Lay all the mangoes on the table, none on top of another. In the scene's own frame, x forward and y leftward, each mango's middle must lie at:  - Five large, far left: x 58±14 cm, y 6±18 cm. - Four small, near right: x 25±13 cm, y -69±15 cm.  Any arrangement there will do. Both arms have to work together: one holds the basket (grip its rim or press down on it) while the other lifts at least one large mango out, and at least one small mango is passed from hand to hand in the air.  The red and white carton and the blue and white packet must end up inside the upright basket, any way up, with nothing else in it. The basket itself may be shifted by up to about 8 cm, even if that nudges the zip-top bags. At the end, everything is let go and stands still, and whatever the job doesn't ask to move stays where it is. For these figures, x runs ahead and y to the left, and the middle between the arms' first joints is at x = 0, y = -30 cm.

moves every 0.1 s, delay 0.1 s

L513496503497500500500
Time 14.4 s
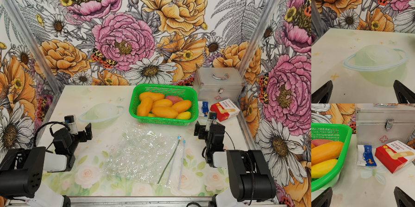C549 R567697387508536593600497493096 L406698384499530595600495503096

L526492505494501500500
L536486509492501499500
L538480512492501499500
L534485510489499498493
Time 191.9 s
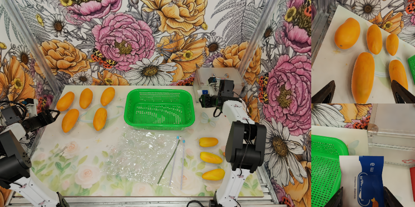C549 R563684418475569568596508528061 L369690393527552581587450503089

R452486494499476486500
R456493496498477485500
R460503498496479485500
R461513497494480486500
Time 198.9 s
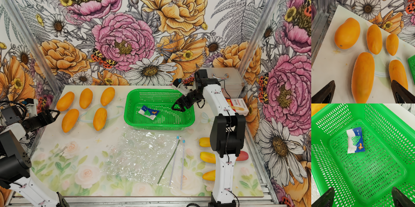C549 R532684406442579522558520579089 L369690393527552581587450503089

R539487493499500500500
R539492495502499499500
R539493497505497498500
R540498498508496496500
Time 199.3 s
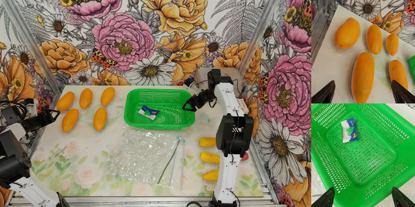C549 R546682405444580522560521577089 L369690393527552581587450503089

R541499499510495494500
R541502499513493492500
R543501501517492490500
R544499503520490487500
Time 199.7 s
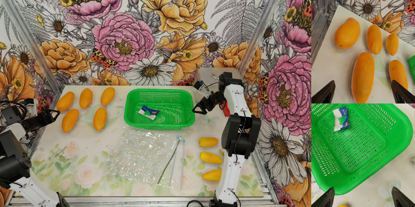C549 R557686404447581524559515580089 L369690393527552581587450503089

R545493505524490485500
R545491507526490483500
R545491507526490483500
R546492509526491481500
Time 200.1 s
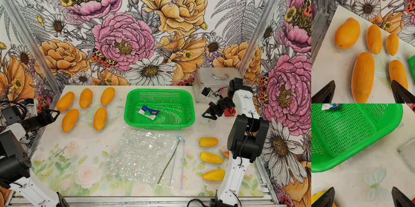C549 R572691402455583533552495585089 L369690393527552581587450503089

R547494510525492480500
R547494508525493479500
R548493509525494479500
R549491509525495478500
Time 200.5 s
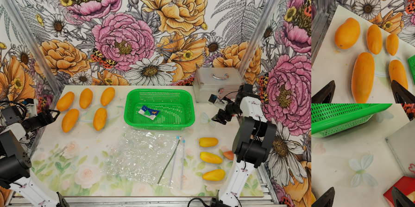C549 R583696402464583543546476586089 L369690393527552581587450503089

R550490510525496477500
R550490510524497476500
R551490510524497475500
R551489510524498474500
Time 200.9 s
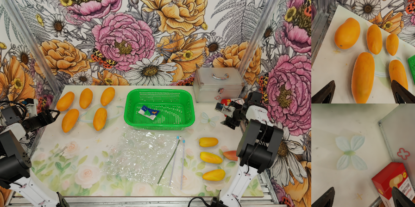C549 R598701401478580556536453581089 L369690393527552581587450503089

R552489510524499474500
R552488511524500474500
R553486513524500473500
R540481514520500479500
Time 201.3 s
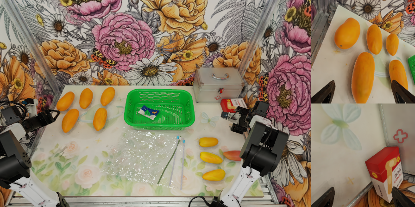C549 R611706400492573568525435572089 L369690393527552581587450503089

R537483516518500480500
R533487517516500482500
R532495514514501484500
R527500510510501488500
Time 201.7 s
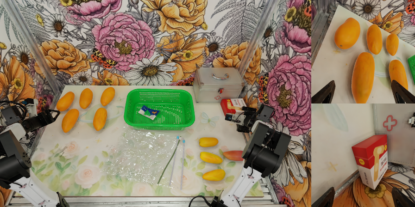C549 R619704403503563578514423562089 L369690393527552581587450503089

R522502511508501491500
R518500513507501492500
R516500513506501493500
R516499513506501493500
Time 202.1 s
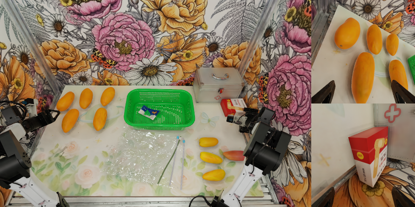C549 R623707405506560580510420560089 L369690393527552581587450503089

R516497513506501493500
R516495514506501493500
R516494514507501493500
R516492514507501494500
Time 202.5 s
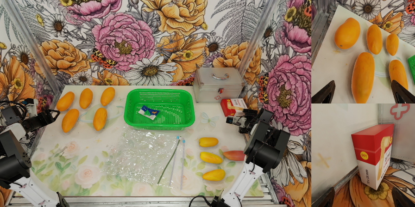C549 R624710406507560580509420559089 L369690393527552581587450503089

R515490513506501494500
R513488511506501495500
R512488509505501495500
R511489509505501496500
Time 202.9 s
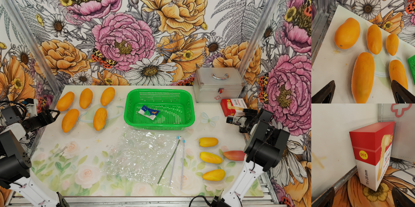C549 R625710407508558581508419558089 L369690393527552581587450503089

R511490508504501496500
R511490508504501496500
R510491507504501496500
R507494504503501498500
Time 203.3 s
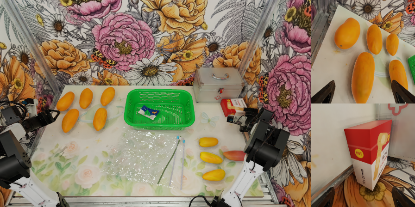C549 R627708409510556582506417555089 L369690393527552581587450503089

R504497501
R502500500
hold
hold
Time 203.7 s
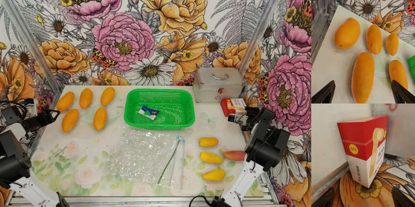C549 R628707409511554583505416554089 L369690393527552581587450503089

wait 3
R501504503
R502509506
R503512510
R503514511
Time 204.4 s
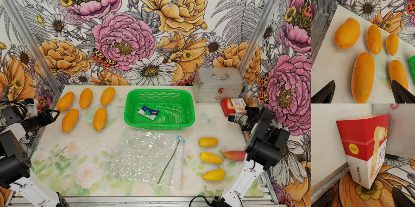C549 R629710411511555583505416554089 L369690393527552581587450503089

R502511512
R501507512
R500504511
R499502508
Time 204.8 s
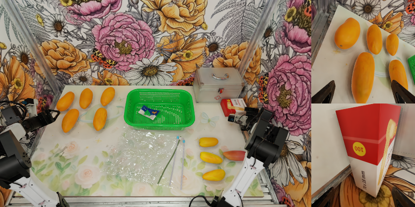C549 R631713413511555583505416555089 L369690393527552581587450503089

R498502507
R498503507
R498503509
R498504509
